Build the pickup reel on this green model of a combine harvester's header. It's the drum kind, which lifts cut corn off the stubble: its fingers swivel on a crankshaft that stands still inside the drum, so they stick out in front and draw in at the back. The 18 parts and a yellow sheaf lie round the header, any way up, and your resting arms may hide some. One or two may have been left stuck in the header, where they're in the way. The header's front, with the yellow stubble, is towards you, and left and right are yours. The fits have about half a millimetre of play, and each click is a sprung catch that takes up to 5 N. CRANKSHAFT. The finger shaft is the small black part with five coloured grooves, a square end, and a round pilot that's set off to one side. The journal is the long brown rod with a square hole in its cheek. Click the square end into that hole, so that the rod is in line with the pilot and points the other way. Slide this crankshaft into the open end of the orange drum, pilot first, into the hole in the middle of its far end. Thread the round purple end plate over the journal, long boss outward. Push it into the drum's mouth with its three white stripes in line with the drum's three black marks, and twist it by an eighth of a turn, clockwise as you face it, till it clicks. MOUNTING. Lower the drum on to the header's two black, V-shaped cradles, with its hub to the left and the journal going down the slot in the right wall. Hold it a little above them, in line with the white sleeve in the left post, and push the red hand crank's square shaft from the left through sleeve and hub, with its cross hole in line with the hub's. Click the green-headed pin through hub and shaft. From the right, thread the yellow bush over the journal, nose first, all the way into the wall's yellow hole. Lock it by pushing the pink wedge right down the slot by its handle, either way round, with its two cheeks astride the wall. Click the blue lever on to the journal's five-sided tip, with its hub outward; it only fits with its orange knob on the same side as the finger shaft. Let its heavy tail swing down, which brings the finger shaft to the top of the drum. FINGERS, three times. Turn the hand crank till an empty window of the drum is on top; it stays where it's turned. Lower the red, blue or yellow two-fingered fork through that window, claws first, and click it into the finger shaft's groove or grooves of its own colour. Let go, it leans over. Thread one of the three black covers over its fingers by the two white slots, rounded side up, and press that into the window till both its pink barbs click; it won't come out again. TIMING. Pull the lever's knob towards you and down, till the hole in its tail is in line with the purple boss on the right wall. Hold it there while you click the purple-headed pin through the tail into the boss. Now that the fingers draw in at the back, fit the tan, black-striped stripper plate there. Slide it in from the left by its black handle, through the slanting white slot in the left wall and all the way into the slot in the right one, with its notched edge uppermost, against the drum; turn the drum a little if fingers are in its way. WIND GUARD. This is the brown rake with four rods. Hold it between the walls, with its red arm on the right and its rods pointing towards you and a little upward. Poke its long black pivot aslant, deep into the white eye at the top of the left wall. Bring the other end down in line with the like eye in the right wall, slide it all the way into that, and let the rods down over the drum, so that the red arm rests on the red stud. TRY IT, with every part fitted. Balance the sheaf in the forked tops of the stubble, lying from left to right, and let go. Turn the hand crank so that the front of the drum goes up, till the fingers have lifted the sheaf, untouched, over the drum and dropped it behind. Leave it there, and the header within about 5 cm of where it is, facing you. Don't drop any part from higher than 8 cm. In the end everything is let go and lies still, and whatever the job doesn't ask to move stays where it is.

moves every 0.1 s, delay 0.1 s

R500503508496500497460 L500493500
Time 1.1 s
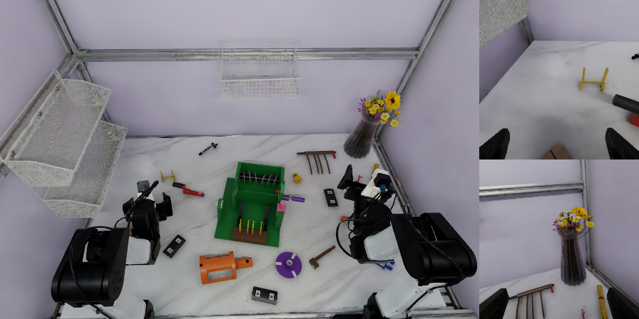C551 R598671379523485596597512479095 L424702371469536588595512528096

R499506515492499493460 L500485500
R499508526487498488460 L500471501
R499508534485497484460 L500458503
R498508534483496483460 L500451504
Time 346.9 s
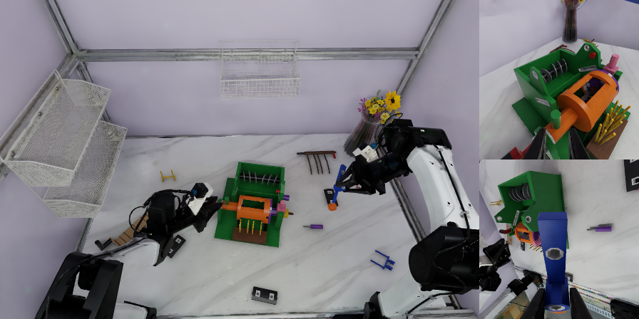C551 R569664355440579511576561479022 L485685356575527561562505422023

R475480497528477509490
R477483500529477509490
R478485502530477510490
R479490505530478510490
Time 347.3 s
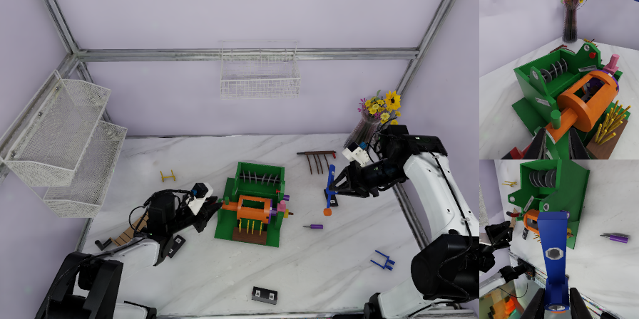C551 R562664353431572511573568507022 L485685356575527561562505422023

R481493506531478510490
R483495508532479510490
R484496509533479510490
R485496509535480510490
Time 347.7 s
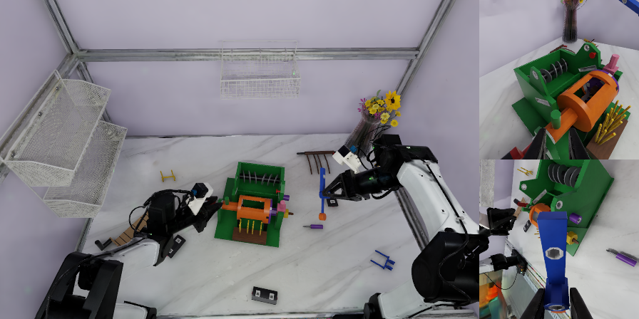C551 R559670353425565510564570532022 L485685356575527561562505422023

R486496509535480510490
R487497507536481511490
R487496507536481511490
R488497505536482511490
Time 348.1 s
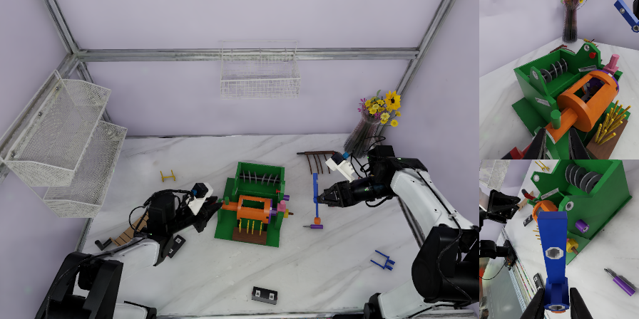C551 R556677352419557509552564556022 L485685356575527561562505422023

R489496504537483511490
R489497503537484511490
R490497501537485511490
R491495501537485512490
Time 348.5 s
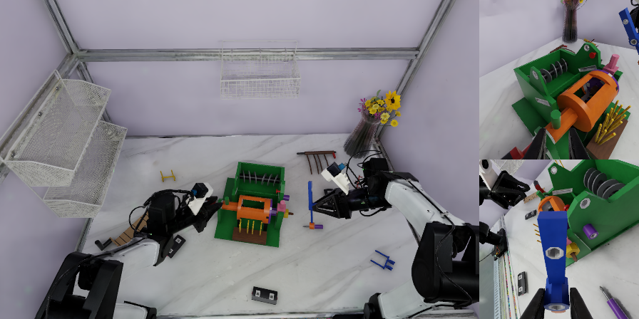C551 R553684350413549509538552577022 L485685356575527561562505422023

R492495500537486512490
R493496501538487512490
R493501500537488512490
R494508505535489512490
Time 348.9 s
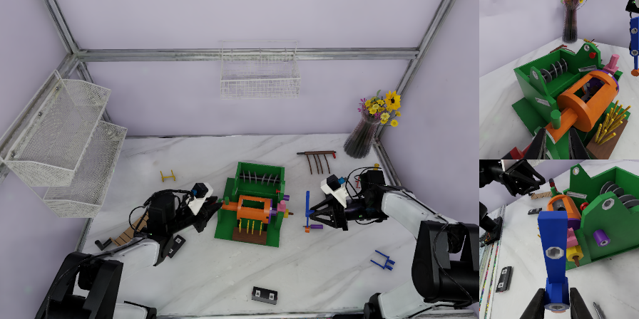C551 R552688347409541510526534591022 L485685356575527561562505422023

R494513510533490511490
R496506512526493509490
R497502516521495508490
R497497519517497507490
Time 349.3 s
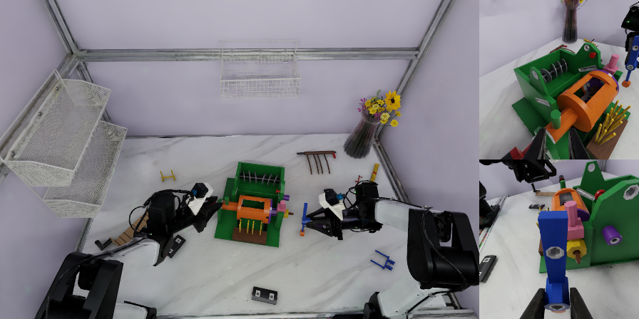C551 R550697347407534510517516597022 L485685356575527561562505422023

R497499519512497507490
R496499516509498506490
R496497514508498506490
R496494513508498506490
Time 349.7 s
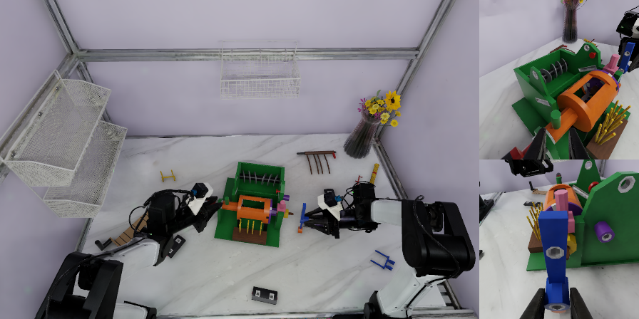C551 R551702351406532512516509598022 L485685356575527561562505422023

R495494511506498506490
R492491508504498506490
R489490506504498505490
R487490505503498505490
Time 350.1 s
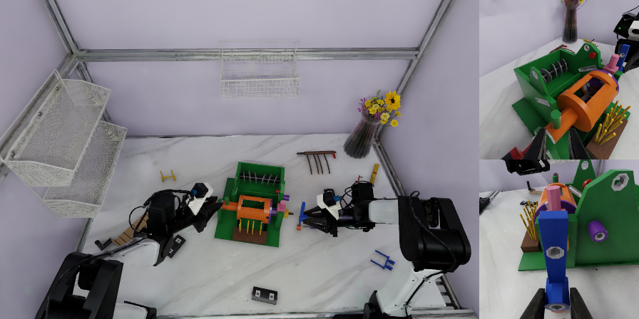C551 R550703353406530513516507599022 L485685356575527561562505422023

R490490505503498504490
R493490505502499503490
R496490505502499503490
R497490505503499503490
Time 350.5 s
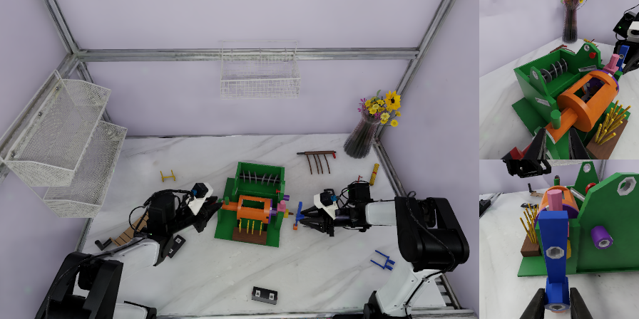C551 R548703353405529512515507599022 L485685356575527561562505422023

R497490504503499503490
R497490504503499503490
R498491503503499502490
R498492502503499502490
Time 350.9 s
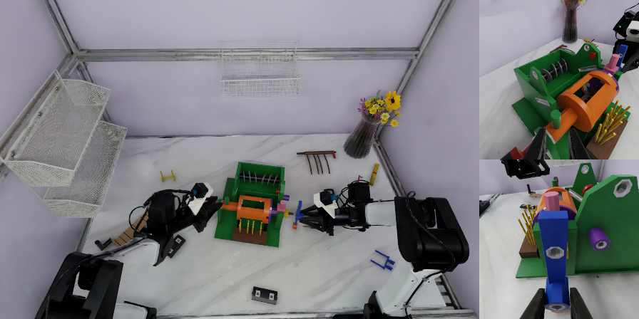C551 R547703354405529513516507599022 L485685356575527561562505422023

R499492501502499502490
R499493501502499502490
R499494501
R500495501
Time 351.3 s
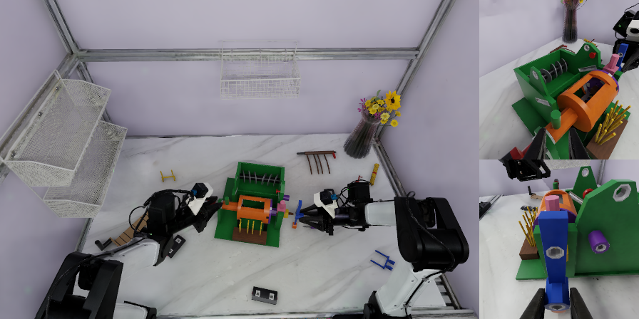C551 R547702354405527512515507599022 L485685356575527561562505422023

R500496502
R500497502
R500498502
R500499502
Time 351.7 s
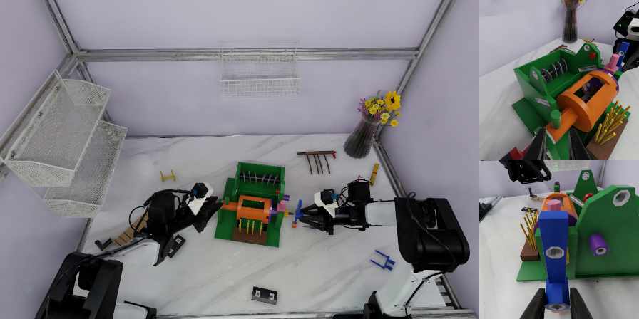C551 R547701354404526512514506599022 L485685356575527561562505422023

hold
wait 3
R498501499500499500490
R495503497
R495502498
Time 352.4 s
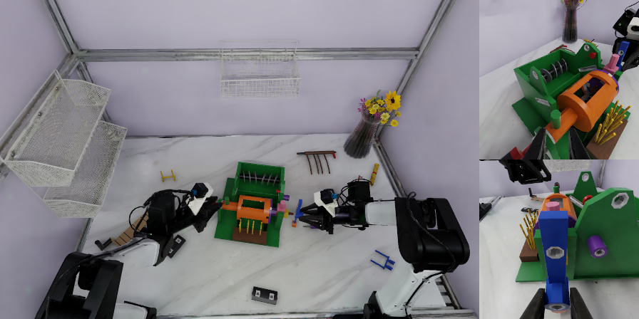C551 R546701354404526512514505599022 L485685356575527561562505422023

R495501498
R497502498
R497503497
R498503499
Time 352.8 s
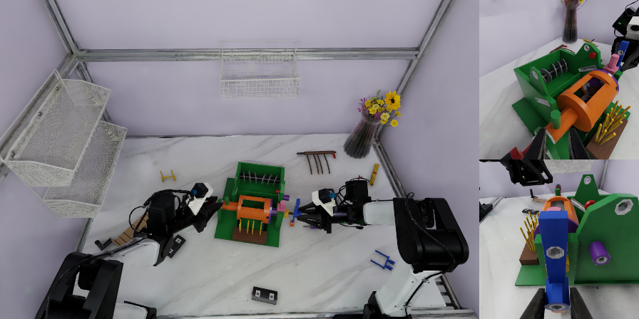C551 R545700354404526511513505599022 L485685356575527561562505422023

R498503500
R499503500
R499503500
R499503500
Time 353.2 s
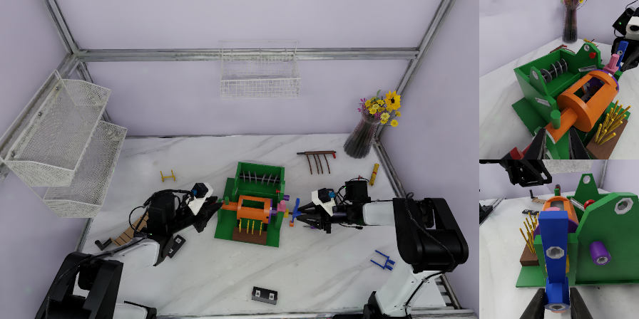C551 R545700354404526511513507599022 L485685356575527561562505422023

R499503500
R499503500
R499503500
R500502500
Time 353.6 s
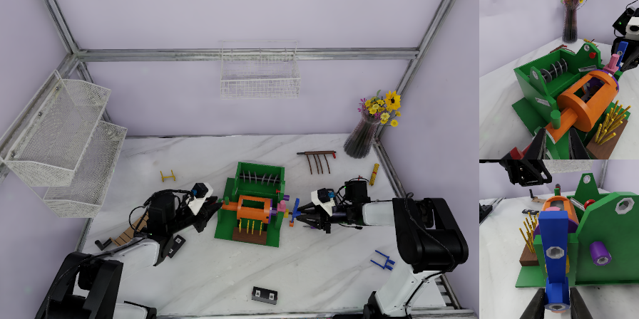C551 R544700354404526511513506599022 L485685356575527561562505422023

hold
hold
hold
hold
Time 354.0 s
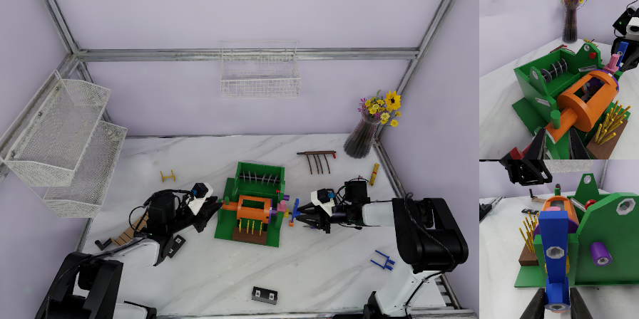C551 R544701354404526512513505599022 L485685356575527561562505422023

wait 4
R499501499
R497501497
R495502498
R494502499
R494502500
R495502499
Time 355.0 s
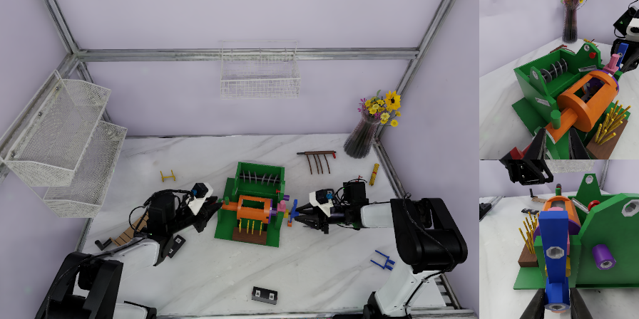C551 R543701354404526512513504599022 L485685356575527561562505422023

R494502499
R494502499
R494503499
R494503499
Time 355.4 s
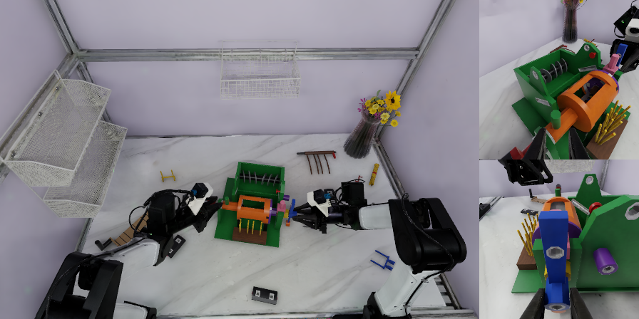C551 R541701354404526512513504599022 L485685356575527561562505422023

R496501500
R498499502
R498499502
R498499501
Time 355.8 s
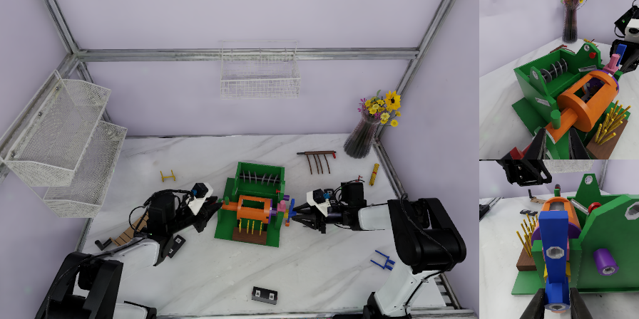C551 R541701354404526512514505599022 L485685356575527561562505422023

R497499501
R497499501
R498499501
R498499501
R498499501
R498499501
R498499501
R498499501
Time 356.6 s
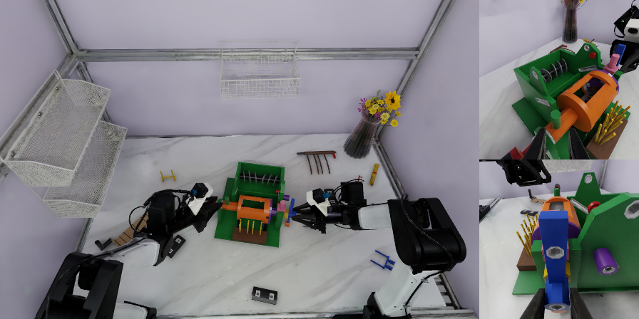C551 R541701354404526512514506599022 L485685356575527561562505422023

R498499501
R497500500505499499490
R496500499509499499490
R496500499515499498490
R497500499522499497490
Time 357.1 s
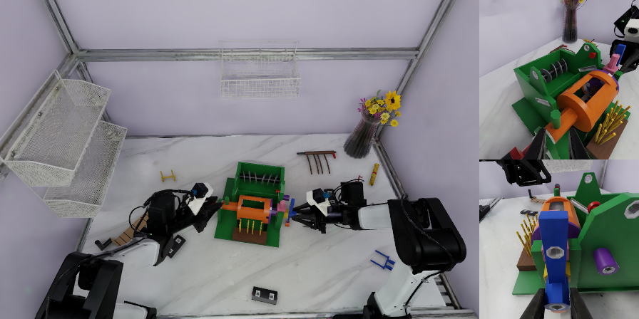C551 R541701354404526513514504599022 L485685356575527561562505422023

R496500499526499496490
R496500499528499495490
R496500499529499495490
R496500499530499495490
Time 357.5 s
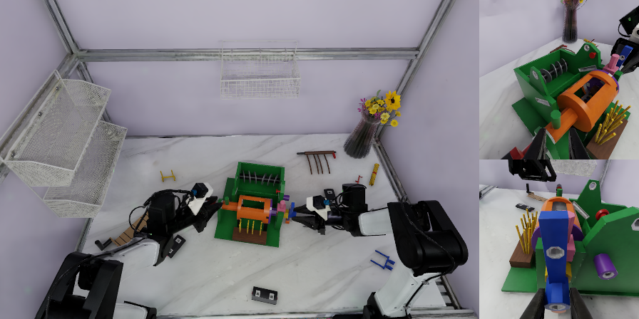C551 R541701354405526518514482597022 L485685356575527561562505422023

R497500499530499495490
R498500499529499495490
R499500499529500495490
R499500499529500496490
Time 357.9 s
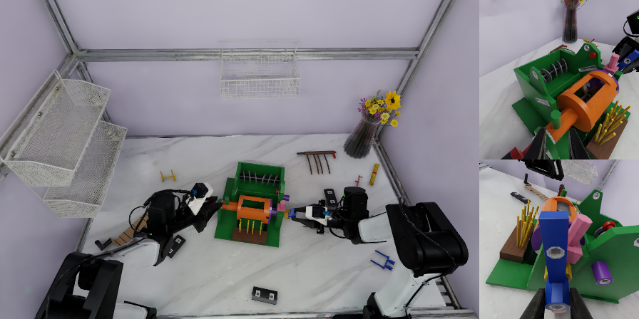C551 R541701354406525525512458590022 L485685356575527561562505422023

R500500500529500496490
R501500500528499496490
R501500500525499496490
R502501500521500497490
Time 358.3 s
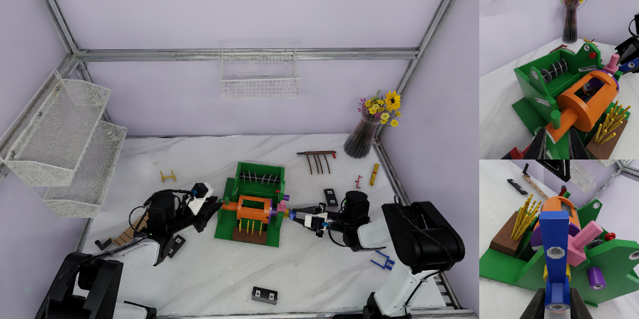C551 R541701354407521530510437577022 L485685356575527561562505422023

R502501500515500498490
R502500500511501499490
R502500500507501499490
R502500500506501499490
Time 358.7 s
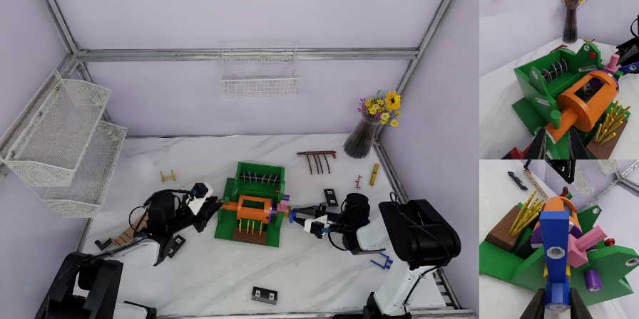C551 R541701355407520531509431572022 L485685356575527561562505422023

R502500500505501499490
R502500500505501499490
R502501500504501500490
hold
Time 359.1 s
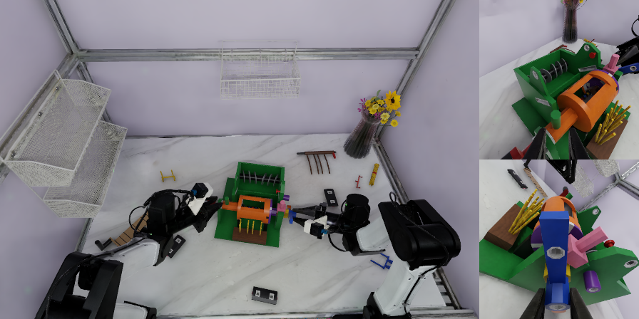C551 R541701355407519532509428569022 L485685356575527561562505422023

hold
hold
hold
hold
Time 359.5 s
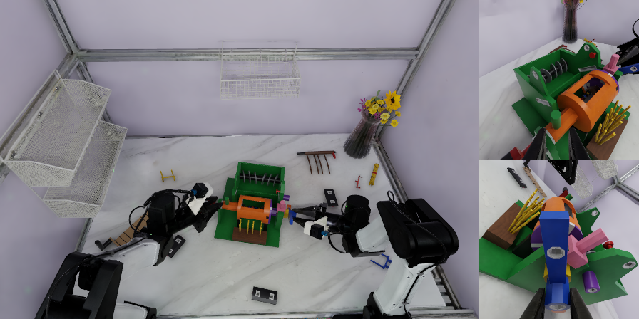C551 R541701354407518533509426567022 L485685356575527561562505422023

hold
R501501500499500500514
R500501501499500500512
R504500499499500500511
R508500497
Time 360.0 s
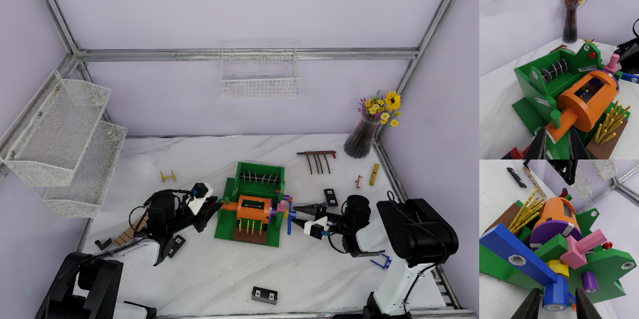C551 R541701355407518533509426566033 L485685356575527561562505422023

R514500494
R518499492
R515499490
R511499490498498499500
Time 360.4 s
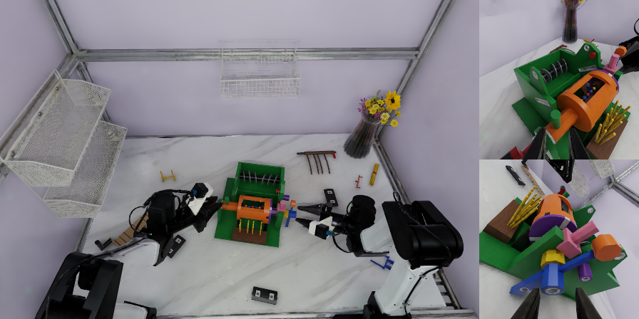C551 R546700355408518534510425566033 L485685356575527561562505422023

R509501489497497499500
R509502490497498499500
R509501491497498500500
R508501491497498500500
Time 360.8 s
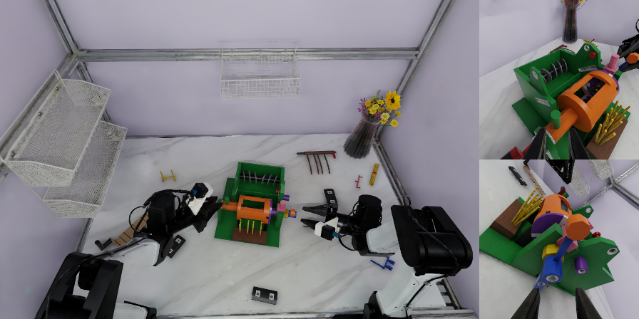C551 R549699353408518534509425565033 L485685356575527561562505422023

R508500491497498500500
R506500492497498500500
R503500494497499500500
R501500495497499501500
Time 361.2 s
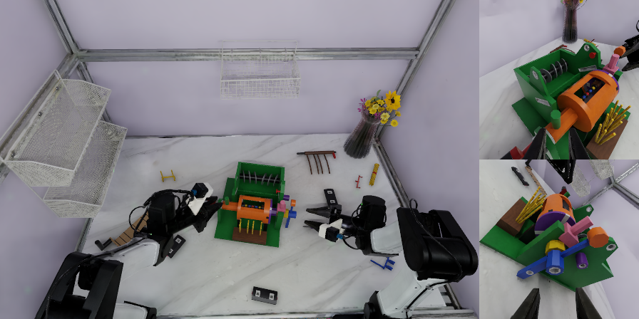C551 R551700352408519533509425566033 L485685356575527561562505422023

R500499497
R500499497
R500499497
R501499497
R501499498
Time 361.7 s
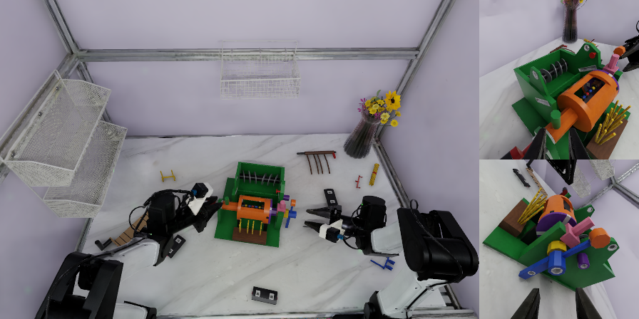C551 R551699351407519533509426567033 L485685356575527561562505422023

hold
hold
hold
hold
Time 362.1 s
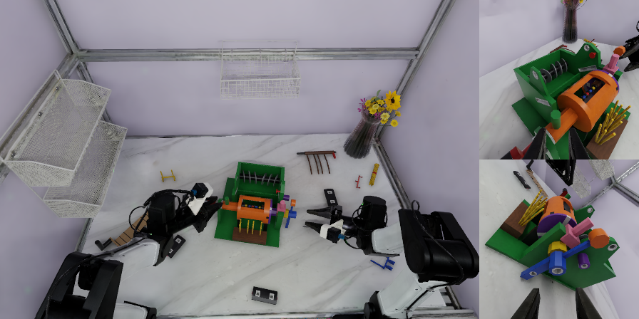C551 R552699351407519532509427568033 L485685356575527561562505422023

hold
hold
R501502507496502499518 L500493501499500500536
R502504513491505499518 L500487503499499500536
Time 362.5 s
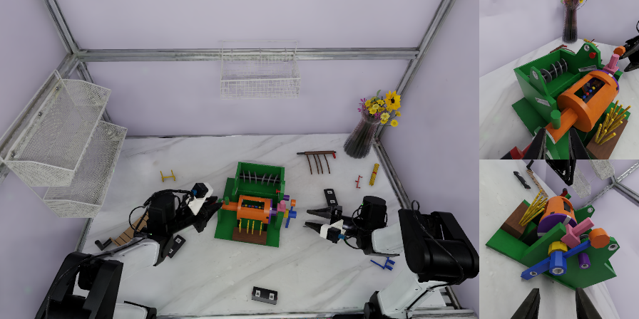C551 R552700351407519532509428569041 L485686356575527561562504422039

R504505522486509498511 L496485515495496501519
R506508528481513497500 L492483528492492502500
R508511530478515497500 L486491539487487503500
R508513528476516497500 L480503542482484504500
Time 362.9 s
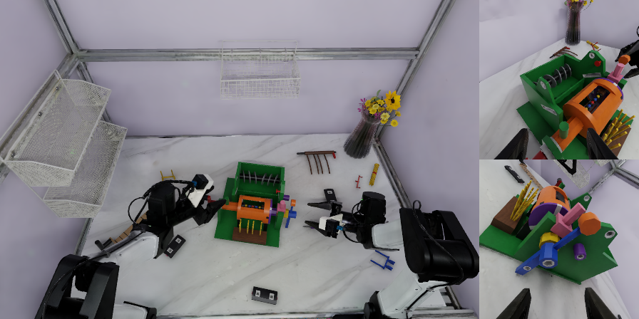C551 R553700357410525537514437576051 L484678363572528563565504424059

R505512520480512498500 L482516530481487504500
R505513519480513498500 L480521528480486504500
R506513520479514498500 L478520530479485504500
R504511518483511498500 L482514525484488504500
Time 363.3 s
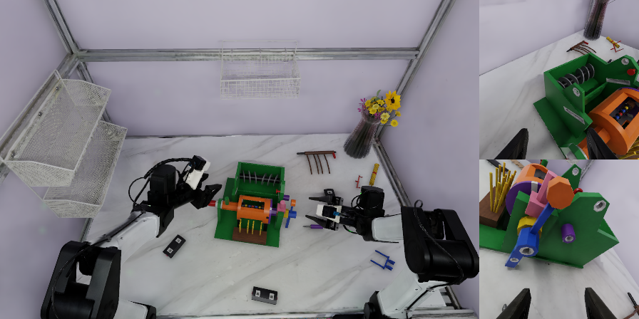C551 R555702362415532541521450584051 L480680373564540566573495432059

R505511519482513498500 L479513527483486504500
R506514520480514498500 L476516526481485505500
R508515521477516497500 L470519531479482506500
R510515523476518497500 L466520531478481506500
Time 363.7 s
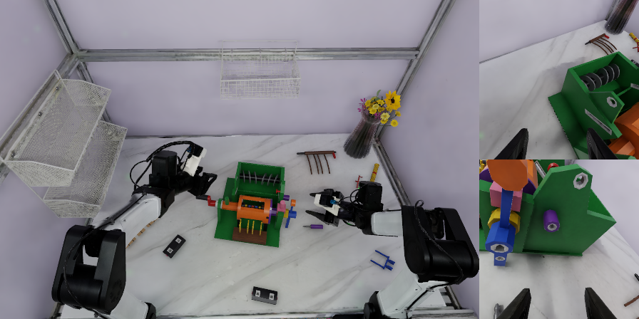C551 R557703367420540545530463588051 L475682383554551567581490443059

R511517520475519497500 L464523525477481507500
R511520518474519497500 L463524522476481507500
R512520516474520497500 L462525517476481508500
R513519515475520496500 L461526513476481508500
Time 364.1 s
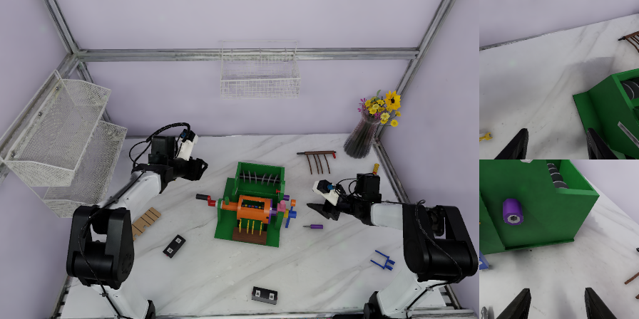C551 R560705374429552548545482587051 L464685395537567564592486463059

R513517513475521496500 L460526508475481508500
R514516512476521495500 L459526505475481509500
R514516511476522495500 L457525500475481509500
R515516510477522495500 L457525496475481510500
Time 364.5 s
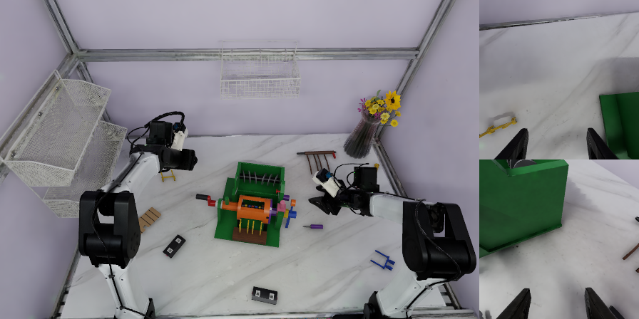C551 R564707378440564548560497580051 L453689401521580556597487482059

R516515508478523494500 L456525491475482510500
R517514506478523494500 L456525488474482510500
R517512505479523493500 L457524483475483511500
R518511504480523493500 L458522480475483511500
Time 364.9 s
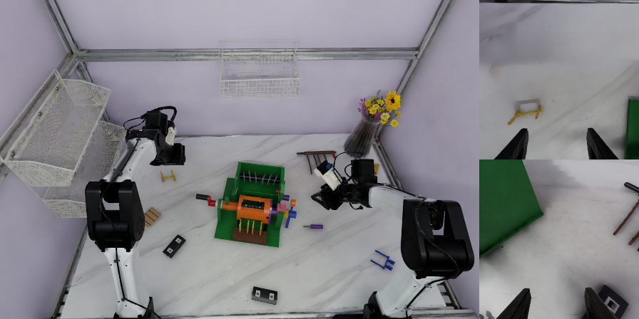C551 R568708380452575545575508565051 L441693403506590542600493500059

R519509502480524492500 L469524480480488508500
R520508500481524492500 L479525484484492506500
R520506499482524491500 L488526486488495504500
R521505497483525490500 L493524491492497503500
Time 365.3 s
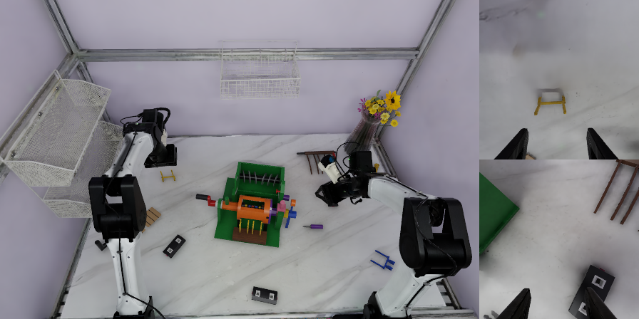C551 R573708381464584541586513549051 L435697401498595531600499508059

R521504496483525489500 L495517494494497502500
R522502495484525489500 L495513494495498502500
R522500494486524489500 L496512494496498502500
R521500493487522489500 L496512494496498502500
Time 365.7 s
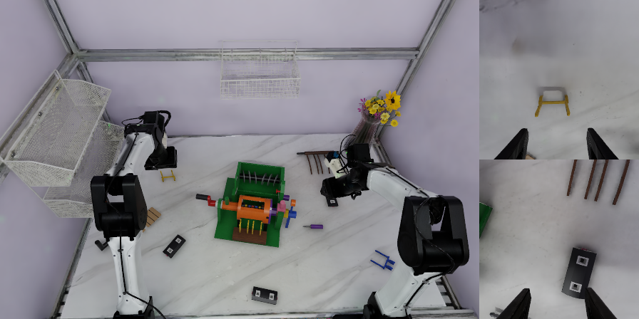C551 R579706380482592535597510524051 L434699401497596529600500509059

R518502493489518490500 L496512494496498501500
R514507497492514491500 L496511494496498501500
R511511499493511492500 L497510495496498501500
R509513501495509493500 L497509495496499501500
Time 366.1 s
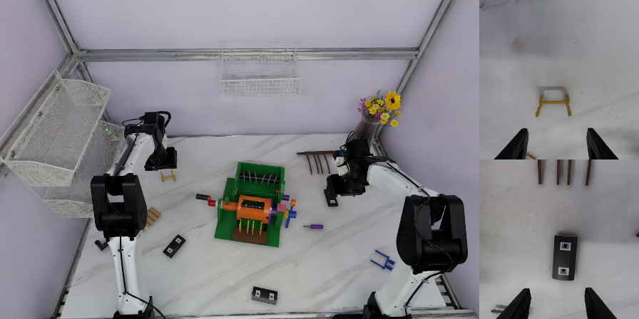C551 R583705379491595529599506510051 L434700400497596528599501510059

R506512505497506494500 L498507496497499501500
R505511507499504495500 L498503496
R503511508500502496500 L499500497
R502509508500501496500
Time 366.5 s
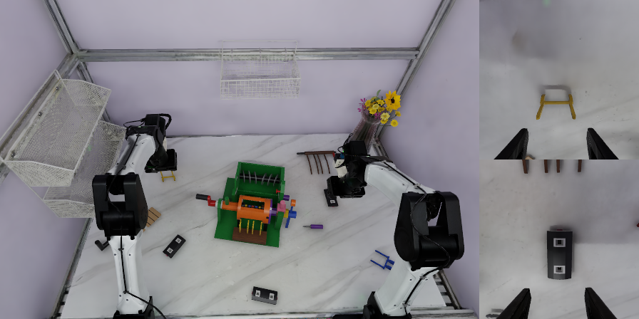C551 R584708378494597525600504505051 L433703400495597526599502511059

R502507508501501496500
R502505508501501496500
R502505508501501496500
R502505508501501496500
R501505507501501496500 L500498501
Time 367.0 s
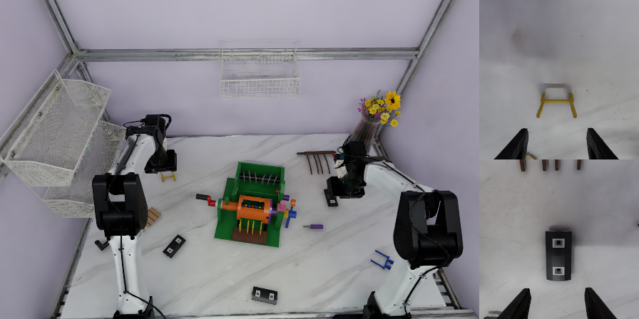C551 R584709378495597525600504505051 L433703399495597525599502511059

R501503507501501497500 L500498501
R501499506 L500498501
R502497505 L500498501
R501498503 L500498501
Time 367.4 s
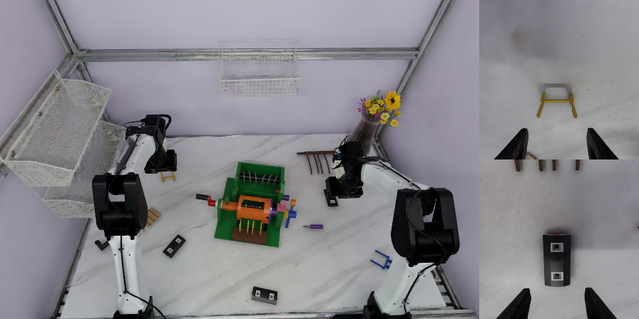C551 R584710379498597526600501504051 L433703399495597525599502511059

L500498501
L500498501
L500498501
L500498501
L500498501
L500498501
L500498501
L500498501
L501498501
hold
L501498501
hold
L501498501
L501498501
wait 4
R499509502498499501500 L500507502
R498516504497499501500 L500514504499500499500
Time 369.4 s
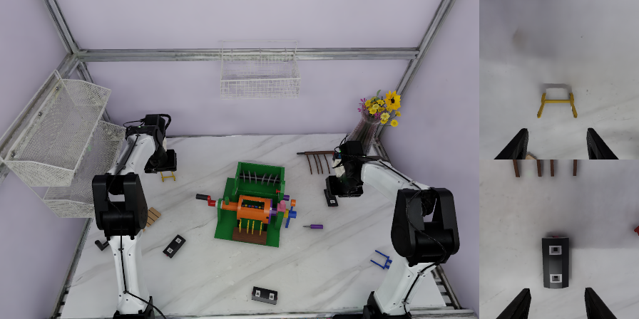C551 R585710380498597526600501504051 L433703399495597525599502511059

R498516505 L500515505
R498514506 L500520506
R498509508 L500523507
R498507509503499501500 L500524507
